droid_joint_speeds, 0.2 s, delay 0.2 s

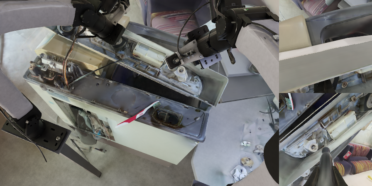R joints 29 100 87 -52 -14 -111, 345 -70 175, 22 41 -89, 56 69 46, 24. L joints -20 93 63 -30 -2 -5, 378 184 113, 48 -12 -87, -26 -97 -1, 0. Camera -76 -77 705, 42 16 -89, 36 -93 0

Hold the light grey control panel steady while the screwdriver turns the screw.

[0.01, -0.03, -0.06, 0.05, 0.01, -0.01, 1.00, 0.01, -0.01, -0.01, 0.00, 0.01, 0.01, 0.99]
